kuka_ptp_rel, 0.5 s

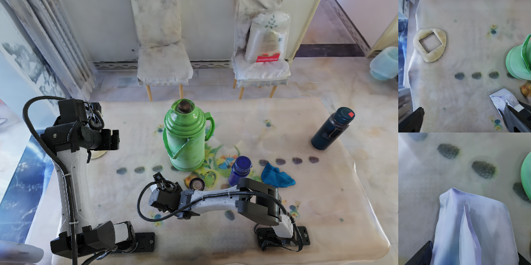R joints 77 120 77 -15 28 34, 184 166 43, 56 37 -74, 56 -83 1, 73. L joints 13 78 100 -84 6 11, 279 347 315, 49 2 -87, 1 -100 -2, 92. Camera -122 46 970, 54 -3 -84, -4 -100 1

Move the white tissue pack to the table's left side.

R: PTP_REL {A1 -0.24, A2 0.01, A3 -0.03, A4 0.04, A5 0.11, A6 -0.22}
R: GRIP(57.4)
